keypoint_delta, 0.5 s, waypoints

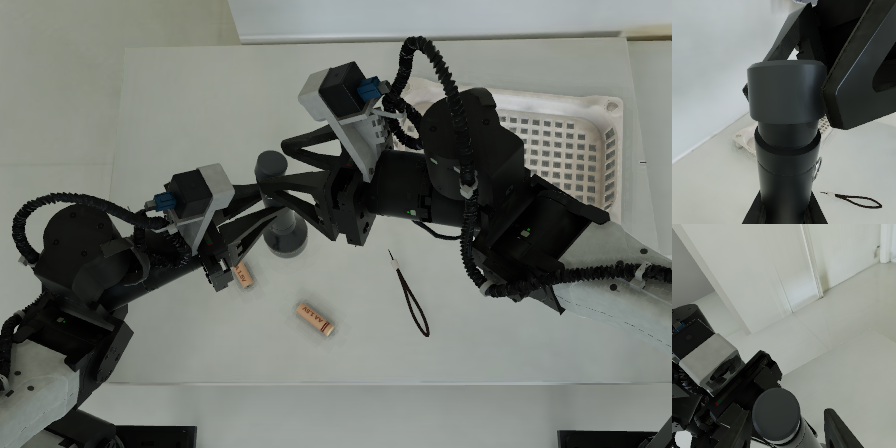R -75 603 255, -94 22 25, 32 34 89, 47. L -95 669 248, 87 10 48, 48 0 -87, 21. Camera 853, -4 95 32, 100 5 0

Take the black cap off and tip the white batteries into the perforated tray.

R495493500503497507492488486 L500500500490500519510500482
